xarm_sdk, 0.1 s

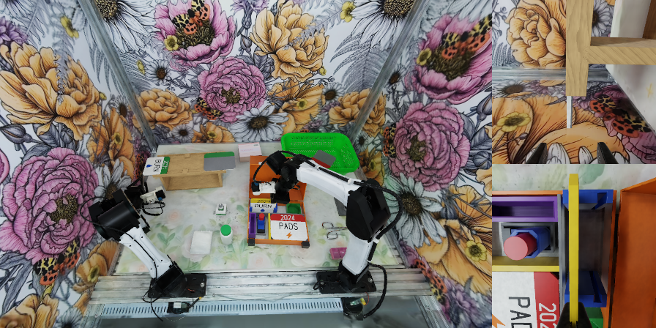R 286 -60 120, 0 25 -97, 100 -7 -2, 5. L 390 509 126, 100 2 -3, -3 -3 -100, 41. Camera -155 65 881, 65 -2 -76, -2 -100 0
right.set_servo_cartesian([286.5, -60.0, 119.7, -178.9, -14.3, 86.0])
right.set_gripper_position(41)
left.set_servo_cartesian([389.8, 509.3, 125.7, -91.8, -1.9, -88.7])
left.set_gripper_position(366)

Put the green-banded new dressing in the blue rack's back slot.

right.set_servo_cartesian([287.1, -59.0, 111.1, -180.4, -15.4, 86.4])
right.set_gripper_position(0)
left.set_servo_cartesian([389.7, 509.1, 125.8, -91.8, -2.0, -88.8])
left.set_gripper_position(376)
